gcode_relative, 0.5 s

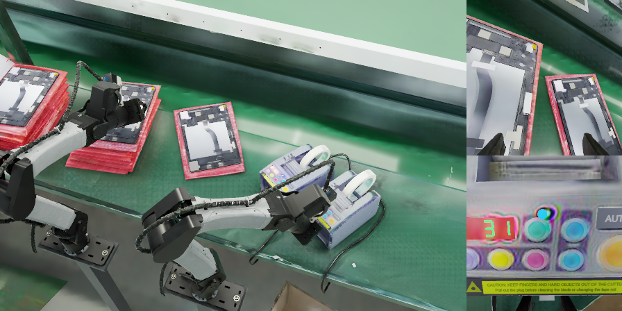R 216 -404 101, 44 -29 -85, -56 -83 -1, 23. L 371 165 185, 81 0 -59, 28 -89 37, 65. Camera -379 -421 1203, 55 21 -81, 33 -94 -1

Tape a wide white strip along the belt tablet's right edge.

T1 G91 G1 X-0.5 Y-0.5 Z-0.1 A-0.1 B0.1 C-0.1 S12.9
T2 G91 G1 X0.0 Y0.0 Z0.0 A0.0 B0.0 C0.0 S65.5
